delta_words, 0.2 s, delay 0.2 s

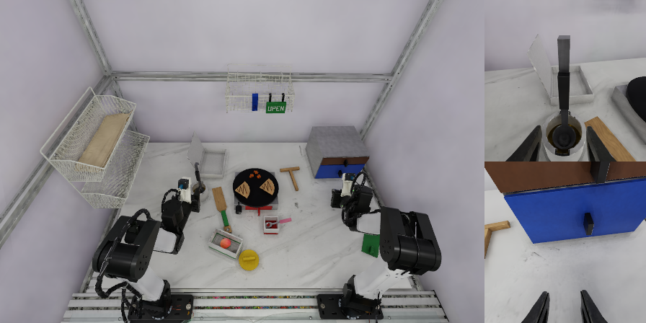R 415 828 540, 2 52 86, 100 5 -6, 32. L -184 767 512, 18 17 97, 98 0 -18, 41. Camera 890, 1 76 65, 100 -1 0

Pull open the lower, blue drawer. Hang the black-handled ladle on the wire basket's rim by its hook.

R right 22 up 10 away 24 tipaway 11 ccw 4 tipright 2 close 1 L right 0 close 1
